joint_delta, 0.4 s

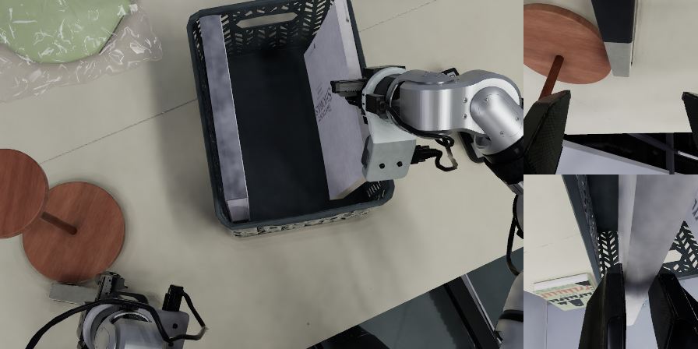R joints -78 -64 37 11 -31 -48 77, 362 -175 183, 51 2 -86, 24 96 16, 15. L joints -82 84 -91 -49 36 46 -79, 252 212 103, 37 32 -87, -81 58 -13, 69. Camera 151 37 833, 24 -10 -97, -39 -92 0

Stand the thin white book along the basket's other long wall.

R427541642544459484530485 L500500500500500500500501
